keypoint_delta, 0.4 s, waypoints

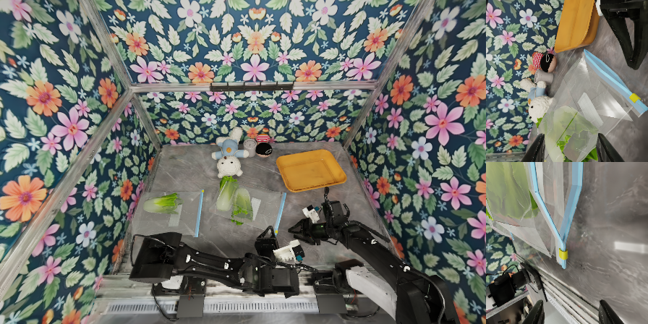R 196 802 287, -78 61 14, 58 79 -22, 43. L 93 710 254, 26 33 91, 30 87 -40, 43. Camera 890, -1 77 64, 100 1 0

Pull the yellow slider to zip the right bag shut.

R497500502504502508499496514 L500497500503502498498494502
